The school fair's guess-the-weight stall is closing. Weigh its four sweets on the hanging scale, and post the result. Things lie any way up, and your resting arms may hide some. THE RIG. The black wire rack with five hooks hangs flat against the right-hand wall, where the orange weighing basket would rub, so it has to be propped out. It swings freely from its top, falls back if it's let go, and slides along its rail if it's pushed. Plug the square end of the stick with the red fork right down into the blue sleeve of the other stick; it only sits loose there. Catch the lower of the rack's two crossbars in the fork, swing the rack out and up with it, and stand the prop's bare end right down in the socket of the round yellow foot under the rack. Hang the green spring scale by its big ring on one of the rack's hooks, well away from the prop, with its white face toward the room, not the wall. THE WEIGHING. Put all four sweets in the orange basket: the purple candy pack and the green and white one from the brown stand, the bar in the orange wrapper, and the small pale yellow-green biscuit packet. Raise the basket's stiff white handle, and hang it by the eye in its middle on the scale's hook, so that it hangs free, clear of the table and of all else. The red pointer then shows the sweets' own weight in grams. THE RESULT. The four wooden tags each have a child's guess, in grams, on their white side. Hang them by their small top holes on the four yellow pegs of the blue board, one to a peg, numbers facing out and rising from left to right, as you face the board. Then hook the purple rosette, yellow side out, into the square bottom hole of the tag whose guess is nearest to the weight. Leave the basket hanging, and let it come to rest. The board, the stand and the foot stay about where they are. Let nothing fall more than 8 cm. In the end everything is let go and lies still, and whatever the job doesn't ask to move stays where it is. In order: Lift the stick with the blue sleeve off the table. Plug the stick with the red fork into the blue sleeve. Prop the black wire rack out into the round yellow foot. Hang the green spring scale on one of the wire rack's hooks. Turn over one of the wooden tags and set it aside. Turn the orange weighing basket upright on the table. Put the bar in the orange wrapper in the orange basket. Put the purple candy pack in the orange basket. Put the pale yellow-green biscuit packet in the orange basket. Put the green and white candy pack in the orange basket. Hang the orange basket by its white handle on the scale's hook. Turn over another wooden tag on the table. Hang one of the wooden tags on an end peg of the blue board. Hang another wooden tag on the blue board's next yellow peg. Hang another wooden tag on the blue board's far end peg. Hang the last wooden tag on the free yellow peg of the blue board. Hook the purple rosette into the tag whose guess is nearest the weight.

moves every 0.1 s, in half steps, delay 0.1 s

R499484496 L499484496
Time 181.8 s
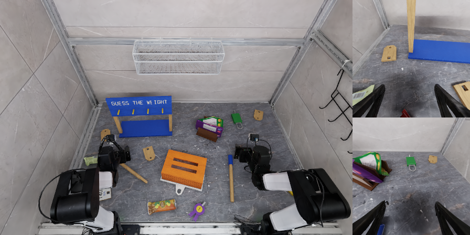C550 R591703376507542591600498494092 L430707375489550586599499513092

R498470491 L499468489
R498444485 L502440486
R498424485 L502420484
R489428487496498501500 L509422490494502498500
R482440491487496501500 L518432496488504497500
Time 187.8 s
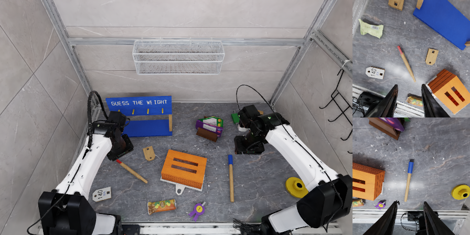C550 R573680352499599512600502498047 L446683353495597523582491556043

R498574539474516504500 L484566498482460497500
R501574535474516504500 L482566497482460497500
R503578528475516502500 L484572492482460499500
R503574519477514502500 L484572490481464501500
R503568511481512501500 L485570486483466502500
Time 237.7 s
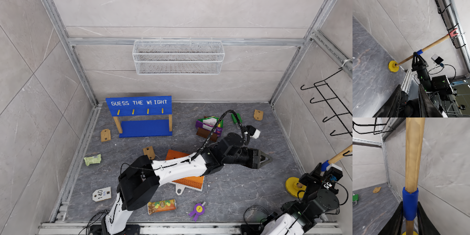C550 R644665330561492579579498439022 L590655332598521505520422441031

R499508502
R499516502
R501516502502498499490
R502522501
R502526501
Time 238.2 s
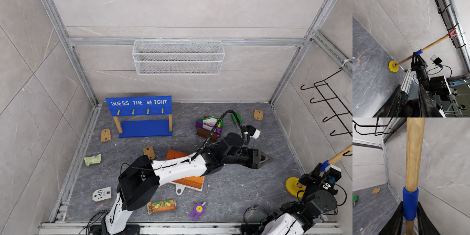C550 R645665330560489579579497439022 L590655332598521505520422441031

R502530501498498506490
R502534501495498511490
R502532501495500511490
R502532501495500511490
R502532501495500511490
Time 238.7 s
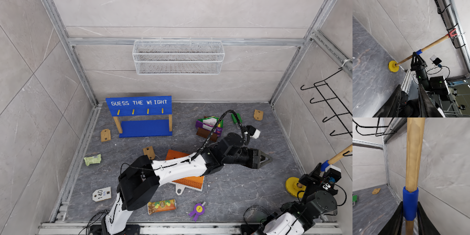C550 R645665330560488579580497440022 L590655332598521505520422441031

R502532501495500511490
R502532501495500511490
R502532501495500511490
R502532501495500511490
R502532501495500511490
R502532501495500511490
R502532501495500511490
R502532501495500511490
R502532501495500511490
R502532501495500511490
R502528501495500511490
R502522501495500511490
R502516501495500511490
R504514501495500511490
R503518503494500513490
R505518503494500513490
R506520502494500513490
R506518502494500513490
R504518501495500511490
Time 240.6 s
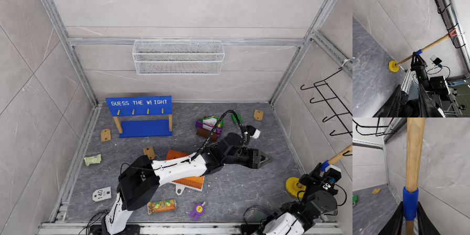C550 R645665330560489580580497440022 L590655332598521505520422441031

R504518501495500511490
R506520502495500511490
R506518500495500511490
R504516499497502510490
R505514497498502508490
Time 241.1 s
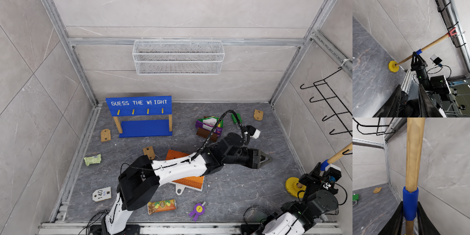C550 R644665331558490581581497441022 L590655332598521505520422441031

R507512498500504508490
R507512498500504506490
R507512498500504506490
R505512497500504506490
R505512497500504506490
R505512497500504506490
R505512497500504506490
R505512497500504506490
R505512497500504506490
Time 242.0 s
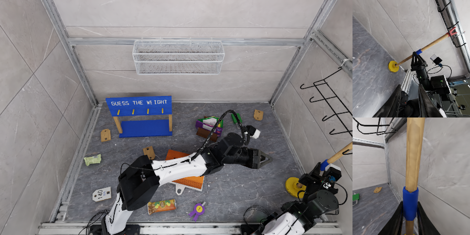C550 R644665331558491581581497441022 L590655332598521505520422441031

R503504495501504504490
R502496492504504501490
R498492491506504502490
R494488490508504502490
R489490493507504506490
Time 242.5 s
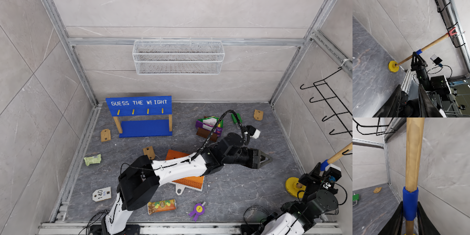C550 R644665330559491580580498440022 L590655332598521505520422441031

R487490494506504508490
R483490495504502509490
R482492497503500511490
R480492499503500513490
R479492501502500515490
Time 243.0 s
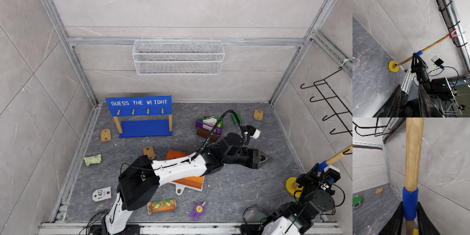C550 R641668330560497580580506440022 L590655332598521505520422441031

R479472494506504508490
R480450491510504503490
R480442489512506501490
R483438487512508501490
R478438488514508504490
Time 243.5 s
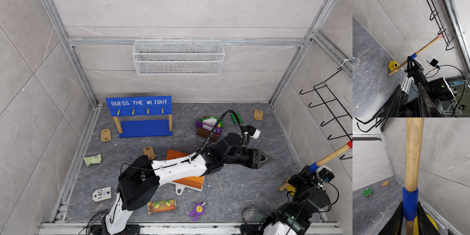C550 R635673331558508581580515442022 L590655332598521505520422441031

R479438486515510506490
R479438484516512508490
R484438483516514510490
R486440482517514513490
R489442480519516515490
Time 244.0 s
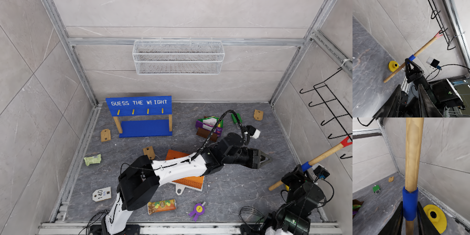C550 R627674332553519582579523443022 L590655332598521505520422441031

R493444480521518522490
R495444478522520526490
R510448478524524527490
R520460480523524529490
R529466483523522523490
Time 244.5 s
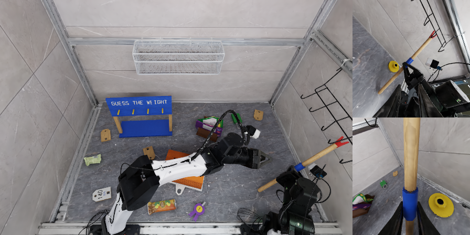C550 R622677331550531581573536442022 L590655332598521505520422441031

R532462488524518519490
R533454494526512511490
R529452501526506505490
R528454505522504502490
R528454510523502498490
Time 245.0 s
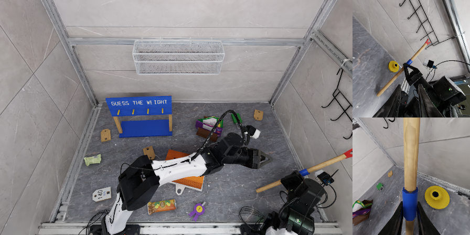C550 R627681328552538576561546435022 L590655332598521505520422441031

R532454511522500494490
R534452511523502492490
R534450511520500487490
R534448511519500484490
R541448509519500484490
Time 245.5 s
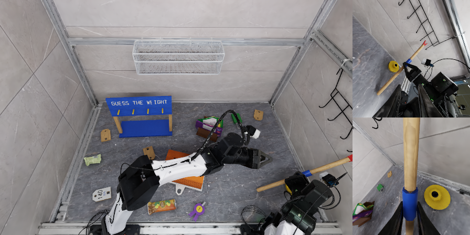C550 R630683329550540577558551436022 L590655332598521505520422441031

R546450506519502482490
R548450506517502482490
R545448510516500479490
R543448509516500479490
R542450507516500477490
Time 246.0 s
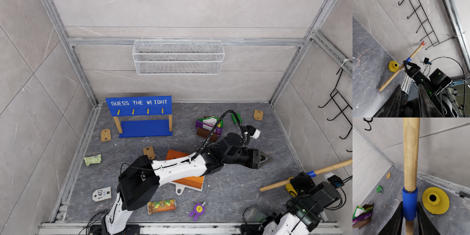C550 R636685329549541577555554436022 L590655332598521505520422441031

R526456505516502477490
R511464505514502477490
R507460504514502477490
R507462504514504479490
R510464501511508480490
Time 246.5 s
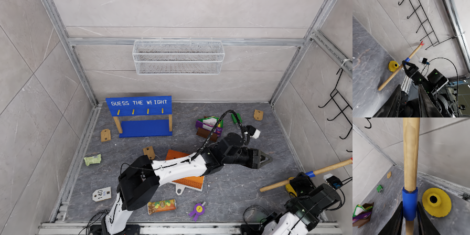C550 R635687329547539579558554439022 L590655332598521505520422441031

R510466501511508480490
R515464498513510483490
R516472494510512486490
R514478495510512486490
R512482495507512487490
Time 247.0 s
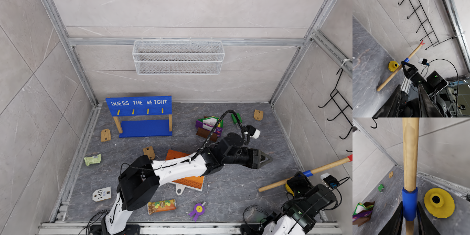C550 R633686330547535581561553441022 L590655332598521505520422441031

R510490494507512489490
R515492491506512493490
R515492491504512493490
R517494492503510495490
R517494492503510495490
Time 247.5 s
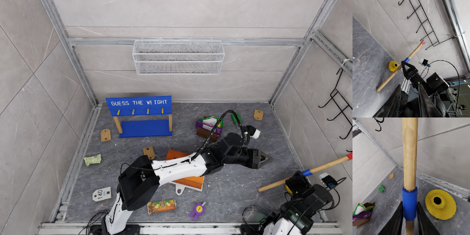C550 R633686331549532581562553442022 L590655332598521505520422441031

R517494492503510495490
R517494492503510495490
R515494491503508497490
R512492495501508496490
R509492496501506496490
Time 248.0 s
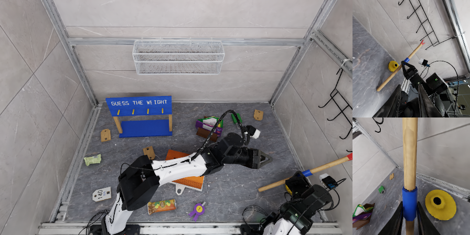C550 R633686330550532581560554441022 L590655332598521505520422441031

R507490498502504494490
R507490498502502494490
R507490498500502494490
R504490499500502494490
R504490499
R504490499
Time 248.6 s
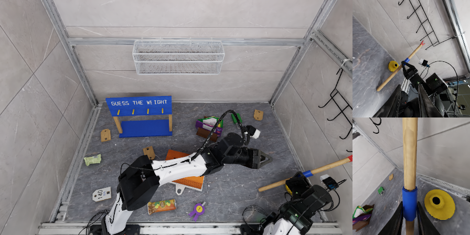C550 R634686330551532580560554440022 L590655332598521505520422441031

R504490499
R504490499
R504492501
R502492501
R499492502
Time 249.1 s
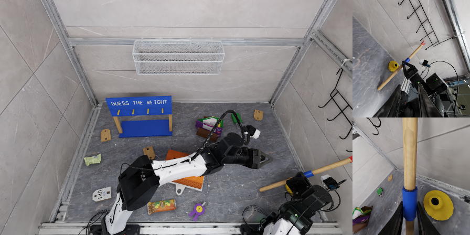C550 R635686329553531579560553439021 L590655332598521505520422441031

R498494501
R498494501
R499496502
R498496501
hold
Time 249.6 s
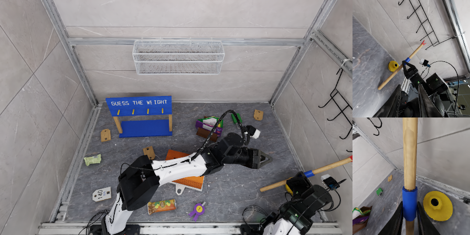C550 R635685330553531579560552439021 L590655332598521505520422441031

hold
hold
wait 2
R485482502504496501490
R472468505504494499490
R461456506504494501490
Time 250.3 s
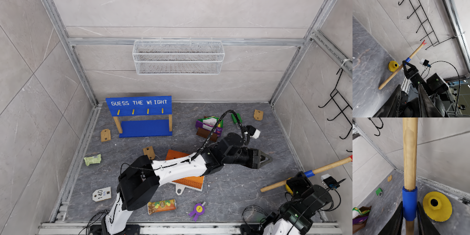C550 R634683330553529579562550440022 L590655332598521505520422441031

R459458506503496505490
R463462515496496507490
R467464524490496506490
R467462539485494502490 L492496516502502494519
R469460546484496498490 L483492533503506488519
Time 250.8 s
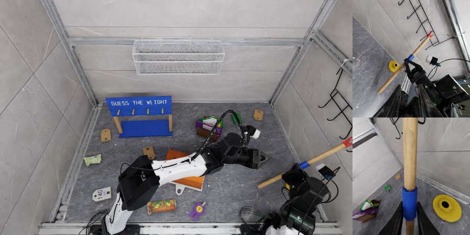C550 R623672335545529584572544446021 L590655332598521505520422441039

R477464539486500496490 L480490538504506486511
R478462538489502493490 L468486551507510481500
R475458539492502490490 L462484550511512476500
R464456544491498487490 L457484546513516473500
R459456545493498488490 L452484541517518474500
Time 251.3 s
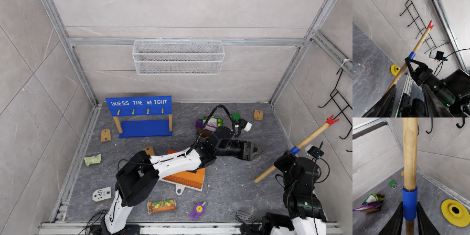C550 R614663346540534585580532450021 L583654342599512504512422439050

R456454542495498486490 L449480536520520472500
R454456542498500485490 L448482532522520473500
R472468526501502490490 L462488517518518480500
R469470525503504490490 L459494514519518482500
R458468526503502490490 L451504514521518483500
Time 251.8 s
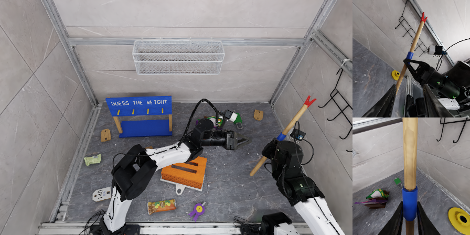C550 R604658354538535586586519454021 L573649351600497498496428431050

R437456533505496489490 L439514519523518483500
R457462524505500495490 L451514520518514488500
R460470518506502493490 L450514516521514489500
R452474516506502493490 L446520510523516490500
R433466519506498491490 L435530510525516490500
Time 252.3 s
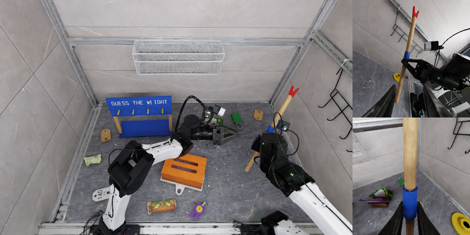C550 R592652359535532588591510460021 L562648354599488490484438423050

R452472516505500495490 L450530510518512494500
R454474511508502494490 L444532510520512495500
R447476505508502494490 L439534505524514496500
R426472507508498492490 L429542504526514496500
R447480507505500495490 L445538506519510497500
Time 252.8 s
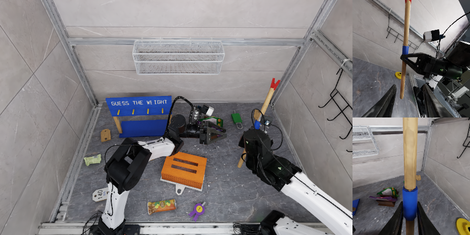C550 R577647362531527591594503467021 L549650356597485482476450416050

R452480500507502496490 L446540502521510499500
R453482496508504494490 L450542495522512502500
R443482495508500494490 L448546493522512502500
R449486497505502495490 L451544497518510503500
R474492497504504499490 L467536500512506503500
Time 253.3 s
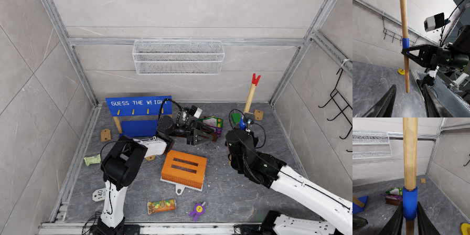C550 R564643362528522593596497471021 L538653357596485475471465411050

R480492497504504499490 L495532495505506503500
R485498494504504499490 L517530492499504504500
R479498494 L524528494497504505500
R478500496 L526526495495502505500
R482500497504504501490 L527526501492502506500
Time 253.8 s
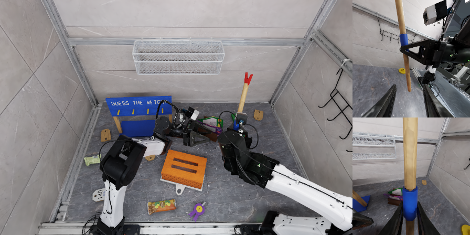C550 R559641361528519594596495472022 L538654354595486471468471410050

R485502496 L525524507490500506500
R486504496502502501490 L525522509490498506500
R485502496 L526522511490498506500
R490502497 L524522512490496506500
R494502498 L518520517490496506500
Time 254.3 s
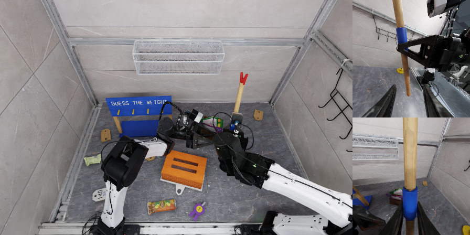C550 R556640360528517594596494473022 L541654352594487469467471410050

R500508500 L514520518490494506500
R500510500 L511518520490494506500
R500510500 L511518520491496504500
R500510500 L510516517491496504500
R500510500 L510516515493496504500
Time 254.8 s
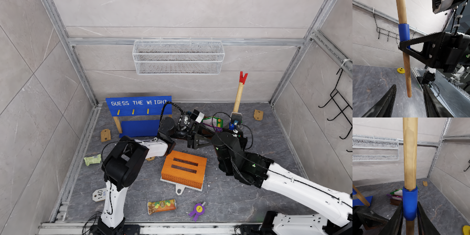C550 R556640360528517594596495472022 L542655353595487471468470410050

R501506498 L506514510493498504500
R501504498 L505508505
L502504501
L500500500
L501498498
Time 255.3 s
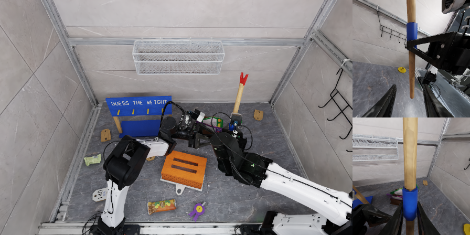C550 R556641360529518594596496471022 L543657354595488472470466411050

hold
hold
L512494493
L526492488
L541488484499500502500
L546486483
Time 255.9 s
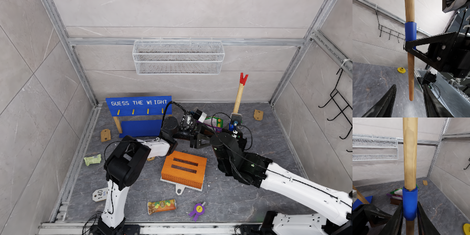C550 R556641360529518594596496471022 L546656353595488471468466411050

L534490490
L526490496
L521490499
L516488500
L516490496
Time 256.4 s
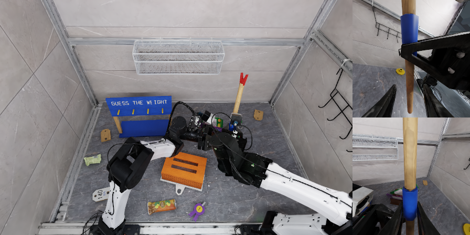C550 R556641360529518594596496471022 L553655351595489471469465411050

L516494496
L513494497
L515494498
L515496498
L515498498
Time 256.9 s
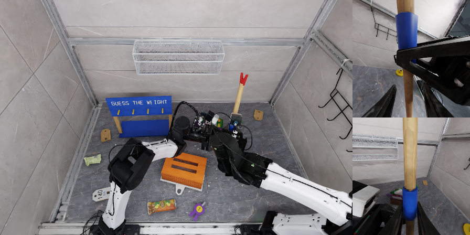C550 R556641360529518594596496471022 L556654349595489472470466411050

L511500499
L506500502
hold
hold
hold
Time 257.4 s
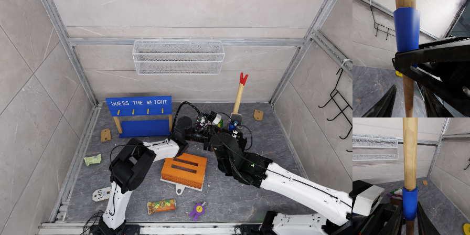C550 R556641360529518594596495471022 L557654349595489472470465411050

hold
L500500500502500501460
L498500499502500501460
L498500499502500501468
L498498499500500500485
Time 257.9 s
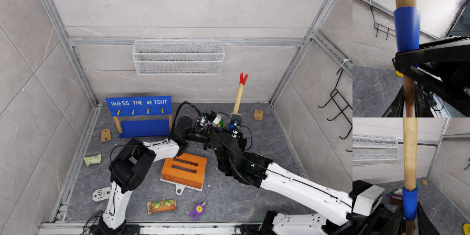C550 R556641360529518594596495471022 L557654349595489472470466411016

L498498499500500500486
L498498499500500500486
R500500500500500500531
R500500500500500500531
R500500500500500500526
L498496499
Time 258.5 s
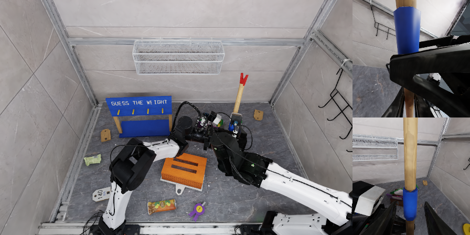C550 R556641360529518594596496471051 L557655349595490472470465411016

L499496498
L499496498
R501502502499490502500 L499496498
R503502503499482504500 L498496499
R501502502496470507500 L498496499
R499504502496462509500 L499496498
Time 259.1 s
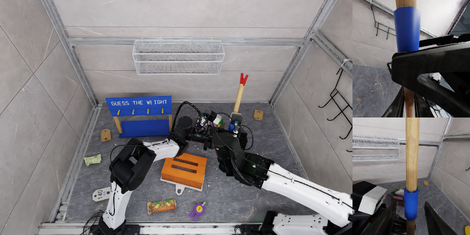C550 R556640360524518595597497476051 L557655349595490472470465411015

R493504504494456509500 L499496498
R486508505494454509500
R481512503492452508500
R477514502492452508500
R475512500494452507500
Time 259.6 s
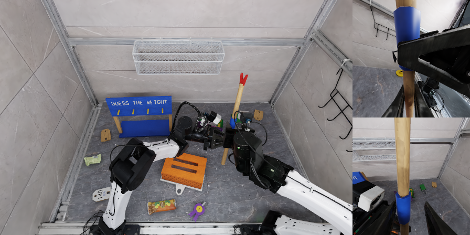C550 R558639361503522598600503496051 L557654349595489472470466411015

R476512498494454507500
R476514496494454507500
R477510494494454509500
R475512493494454507500
R475512491494456507500
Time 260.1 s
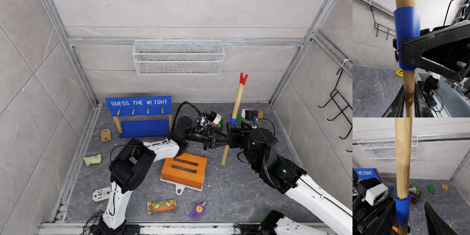C550 R558638361482523596598508516051 L557654349595489472470466411015

R474516489494456507500
R474516487494456507500
R475514485494456507500
R477512486494456507500
R477512484494456507500
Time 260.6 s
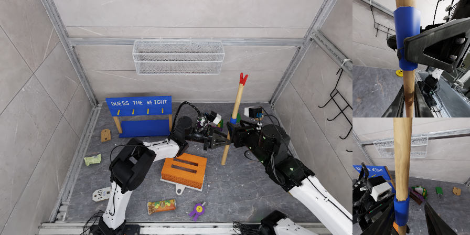C550 R557639362464525590593513534051 L557654349595489472470465411015

R478510482494456507500
R478510482494456507500
R478508482494456507500
R477508484494456507500
R479506484494456507500
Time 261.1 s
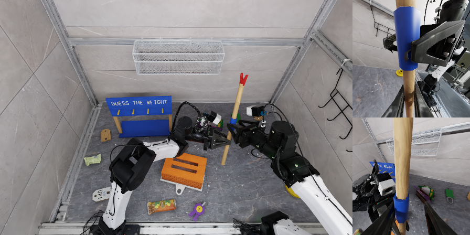C550 R557640361446525581584518550051 L557655349595489472470465411015

R479500484496456507500
R482498483496454509500
R484496481496454509500
R485496479496454509500
R487494478497454510500
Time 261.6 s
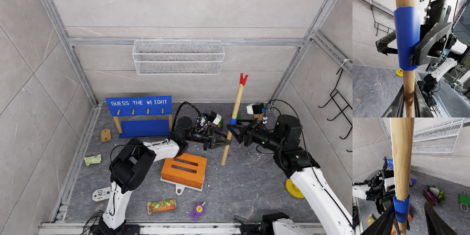C550 R556640362429525566571524566051 L557655349595489472470465411015

R487494478497452512500
R489494479495450511500
R490494477494448513500
R490494475494446513500
R493494471494446513500
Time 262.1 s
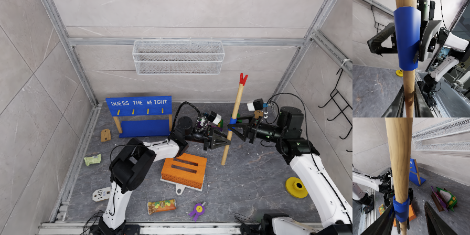C550 R555640362414522546551530581051 L557655349595489472470465411015

R493494471494452513500
R496496470494458513500
R498498468494470513500
R497498470493480511500
R497498470493486511500
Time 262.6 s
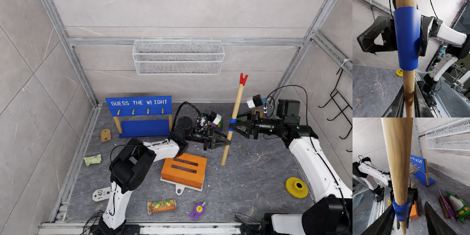C550 R554639361407521530535531588051 L557655349595489472470465411015

R498496475493488511500
R498494477493488511500
R498494477493490511500
R499494481494492509500
R497496487496494507500
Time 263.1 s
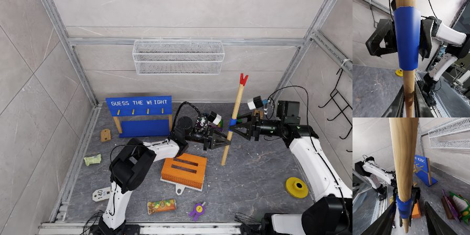C550 R554639359405519526531533589051 L557655349595489472470465411015

R498498491497496505500
R500500494
hold
hold
R500504500
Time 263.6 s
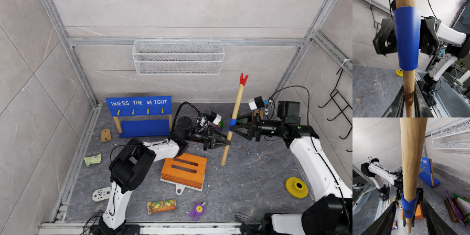C550 R554638358404517524528535589051 L557655349595489472470465411015

hold
hold
hold
hold
hold
